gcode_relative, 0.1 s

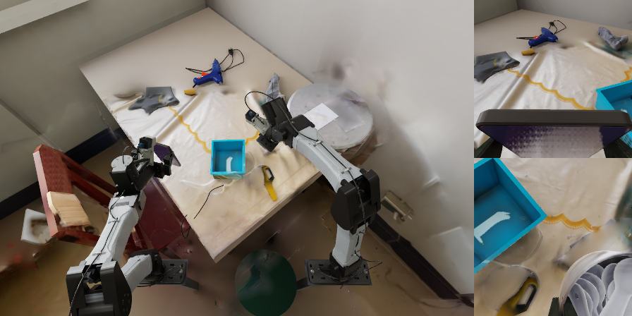R 433 -73 197, 48 24 -84, 74 -64 23, 5. L 363 295 218, 92 -25 -31, -27 -96 -3, 85. Camera -100 7 960, 50 2 -86, 0 -100 -3

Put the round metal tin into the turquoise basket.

T1 G91 G1 X-6.9 Y21.1 Z-7.4 A1.0 B0.4 C6.2 S0.0
T2 G91 G1 X0.0 Y0.0 Z0.0 A0.0 B0.0 C0.0 S69.6
